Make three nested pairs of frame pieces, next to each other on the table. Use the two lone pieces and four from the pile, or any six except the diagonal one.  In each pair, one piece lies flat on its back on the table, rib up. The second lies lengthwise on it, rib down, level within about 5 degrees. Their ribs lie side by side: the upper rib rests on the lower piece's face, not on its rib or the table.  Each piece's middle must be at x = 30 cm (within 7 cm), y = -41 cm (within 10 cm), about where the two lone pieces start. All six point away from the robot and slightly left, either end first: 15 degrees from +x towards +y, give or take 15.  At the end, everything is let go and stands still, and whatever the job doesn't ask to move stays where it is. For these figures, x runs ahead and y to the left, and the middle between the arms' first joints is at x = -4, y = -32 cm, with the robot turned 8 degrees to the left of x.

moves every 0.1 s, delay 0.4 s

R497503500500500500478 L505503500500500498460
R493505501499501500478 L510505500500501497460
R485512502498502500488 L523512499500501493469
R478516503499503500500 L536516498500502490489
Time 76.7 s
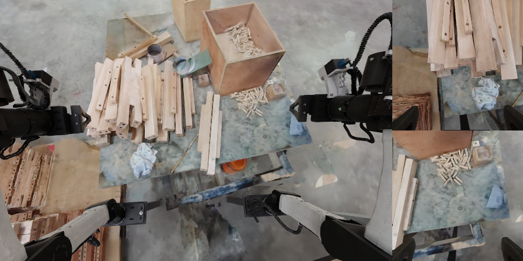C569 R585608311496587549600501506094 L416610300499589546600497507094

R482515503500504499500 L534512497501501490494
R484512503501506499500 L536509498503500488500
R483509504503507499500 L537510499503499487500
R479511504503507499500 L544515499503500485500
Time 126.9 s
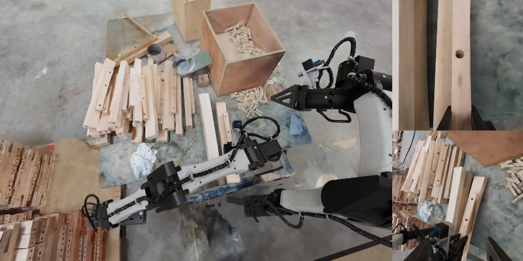C569 R569619324430562535571566526060 L542669298494588548600502508019

L496478510512497500490
L496478510512497501490
L496478510512497501490
L497477510512497500490
L497477510512497500490
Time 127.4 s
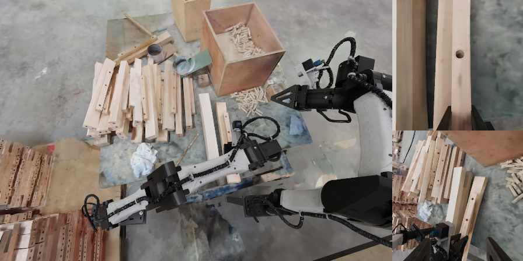C569 R569619324430562535571566526060 L542670298495588548600502508019

L497477510512497500490
L497476510512497500490
L496477510512497500490
L497477510511497500490
L496478510511498500490
L496478511510498500490
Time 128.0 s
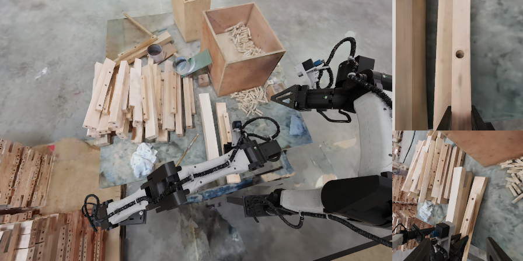C569 R569619324430562535571566526060 L542670298494587548600502509019

L496478511510498501490
L496477510510498500490
L497477510510498500490
L497477510510498500490
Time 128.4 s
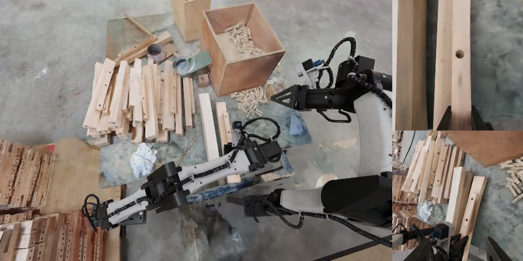C569 R569619324430562535571566526060 L542670298494587549600502509019

L496477510510498500490
L497477510510498500490
L497477510510498500490
L497477510510498500490
L497477510510498500490
L496477510510498500490
L497477510510498500490
L498479509508498499490
L499480507507498499490
L500480507507499499490
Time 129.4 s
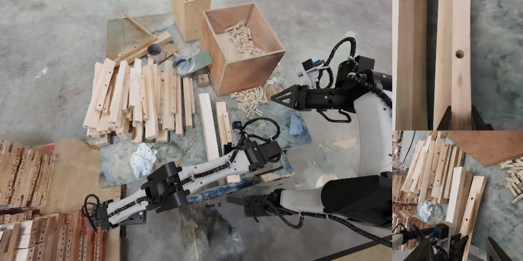C569 R569619324430562535571566526060 L542670299493586551600502510019

L500480507507499499490
L500480507507499499490
L500482507507499499490
L500485508506499499490
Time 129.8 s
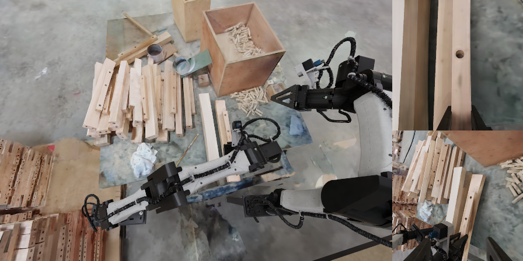C569 R569619324430562535571566526060 L541669299493585552599502510019

L500490509506499499490
L500496509506499499490
L499502509506499499490
L498507509506499500490
L497506508506499500490
L499501509506499499490
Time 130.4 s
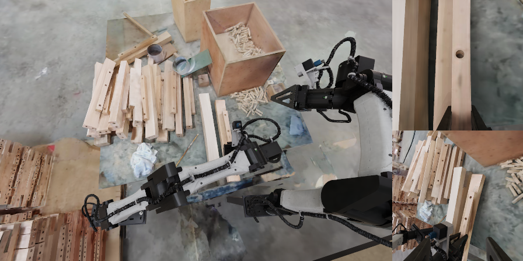C569 R569619324430562535571566526060 L542669299493585552599502510019

L499497508505499499522
L498494507504499499522
L498486506503499500519
L497480503
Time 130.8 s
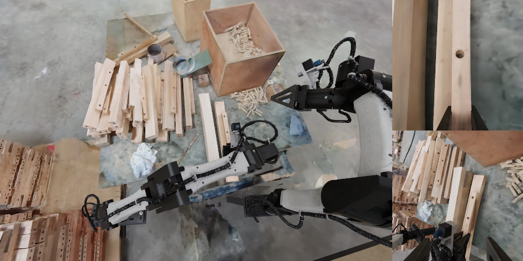C569 R569619324430562535571566526060 L541674300492584554599502510019

L494466503
L489456502
L477448503
L467440504498500503500
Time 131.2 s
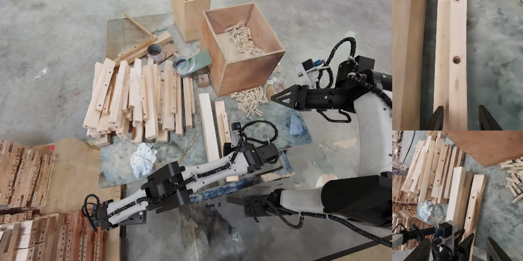C569 R569619324430562535571566526060 L543673301494582556599500511039

L454435508497500502500
L445433514496500501500
L443447513495501502513
L445466509493502504513
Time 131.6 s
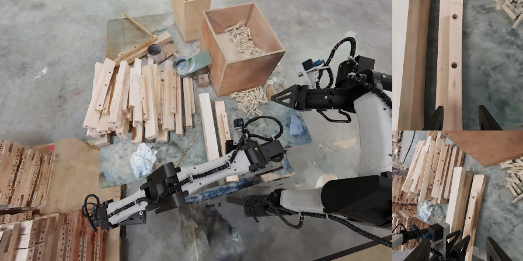C569 R569619324430562535571566526060 L541663301495582557599499511039

L451482504492503506508
L467495499492504506500
L467494500492504504500
L464491501492504503500
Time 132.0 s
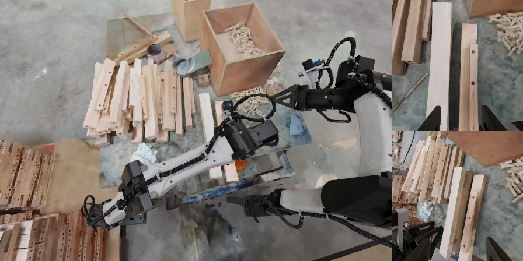C569 R569619324430562535571566526060 L529643308496581559599494514048

L456485505492503501500
L466485504494503500500
L467486503494503499500
L466491502493504500500
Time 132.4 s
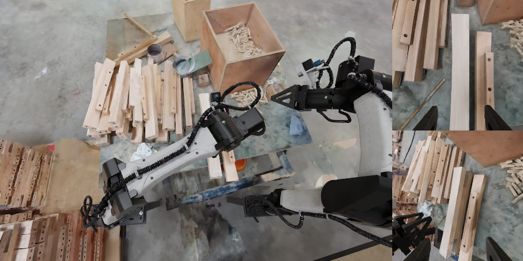C569 R569619324430562535571566526060 L518639310493583556599499513052

L460492504492504501500
L468493503494504500500
L468492504494504499500
L468493503494505499500
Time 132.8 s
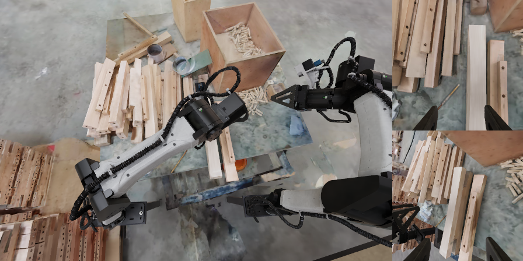C569 R569619324430562535571566526060 L506634314493584554599500514052

L463492506494505499500
L471494504495504498500
L472493505495504498500
L472495505495505497500
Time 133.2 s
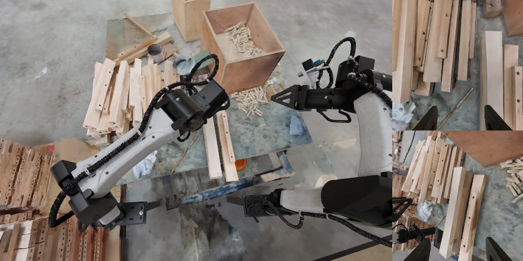C569 R569619324430562535571566526060 L496631317491585552599501515052

L466495507494505497500
L472495504495504497500
L473494505496505497500
L473496504496506497500
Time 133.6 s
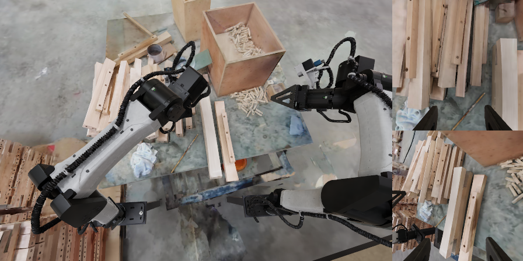C569 R569619324430562535571566526060 L484628322491587549599502515052

L467497507495506497500
L474497505496505497500
L475497506497506496500
L476497506497507496500
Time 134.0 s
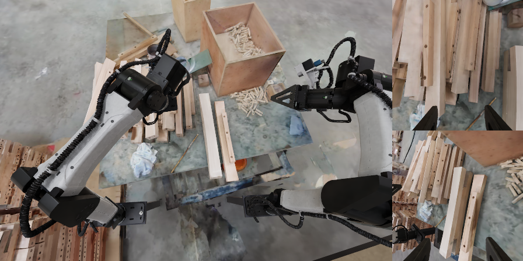C569 R569619324430562535571566526060 L473627325490588547599503515052

L470497509497506495500
L476496507498505495500
L478497508498506495500
L478498510499507495500
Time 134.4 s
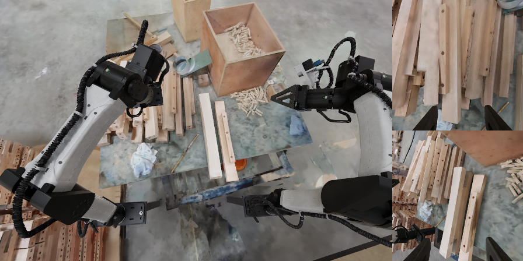C569 R569619324430562535571566526060 L462627329490589544599504515052

L472498514499506495500
L479498513500505495500
L481501515500506495500
L482506518499507494500
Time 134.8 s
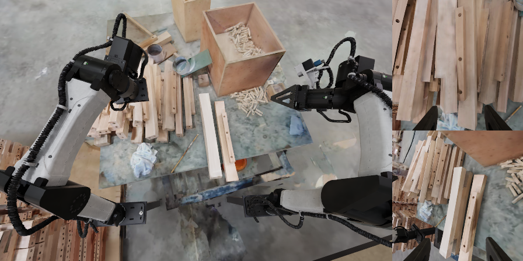C569 R569619324430562535571566526060 L450627332490591541599504516052

L476510522499506494500
L471518525498505495500
L474525525498506495500
L481526524499507495500
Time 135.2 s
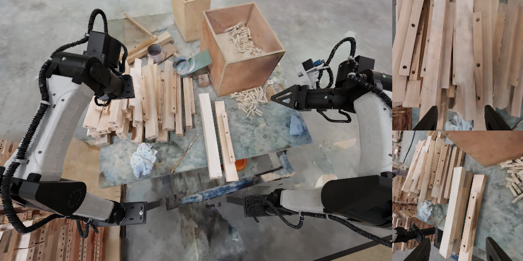C569 R569619324430562535571566526060 L440627335490591540599504516052

L492518519500507494500
L497520516500506494500
L500524514499506494500
L499527514499505495500
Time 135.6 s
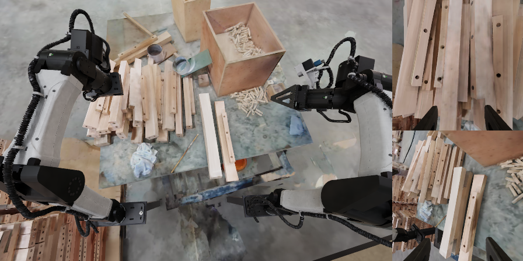C569 R569619324430562535571566526060 L427632340490592537598504517052

L498529512498504495500
L500527510498504495500
L502521509499504495500
L503520508499504495500
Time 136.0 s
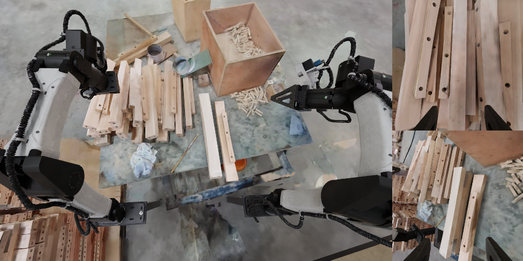C569 R569619324430562535571566526060 L424635343491592538599504515052

L503520508499503494500
L503522507498503494500
L503523507498503494500
L504522506498503495500
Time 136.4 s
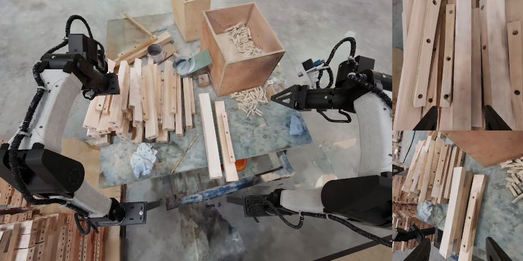C569 R569619324430562535571566526060 L423639345491592538599504515052

L505519505498503495500
L505517505498503495500
L505516504498503495500
L505515503498503495500
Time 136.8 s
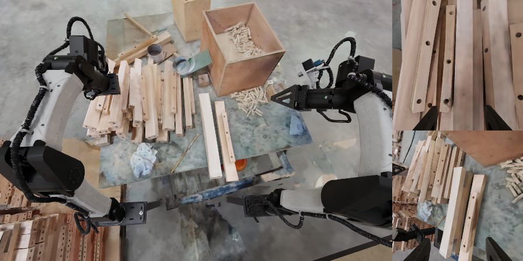C569 R569619324430562535571566526060 L422641346491592538599504515052

L505514503498504495500
L505514503498504495500
L505514502498503495500
L505514502498503495500
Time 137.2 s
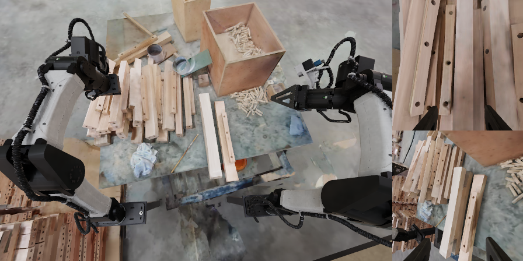C569 R569619324430562535571566526060 L422642347491592538599504515052

L505515502498503495500
L505515502498503495500
L505514502498503495500
L505514502498503495500
L505513502498503495500
L505513502498503495500
